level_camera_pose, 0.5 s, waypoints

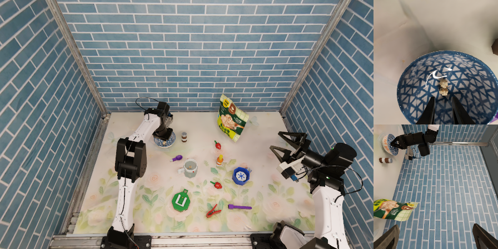R 341 583 396, -79 2 62, -3 -100 -2, 91. L -116 857 601, 5 98 19, 93 2 -36, 24. Camera 916, 1 77 63, 100 -1 0
R585646349421502562497400498091 L471714400505598519593502464024

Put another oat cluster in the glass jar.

R585646349421502562497400499091 L472722402504598517593502464025
